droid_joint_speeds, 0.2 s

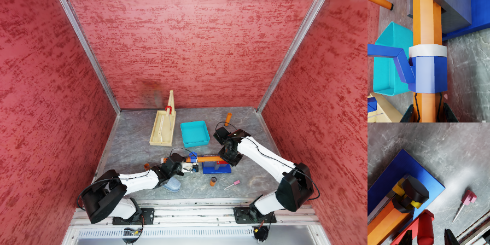R joints 31 88 72 -75 9 75, 236 -194 132, 7 -15 -99, -70 -71 5, 34. L joints -48 81 30 14 -8 57, 266 39 81, 63 -50 -59, -69 -2 -72, 28. Camera -116 51 888, 64 0 -77, -1 -100 0

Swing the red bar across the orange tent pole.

[-0.03, -0.01, -0.15, 0.14, 0.00, -0.03, 0.78, 0.00, 0.00, 0.02, -0.04, 0.00, 0.00, 1.00]
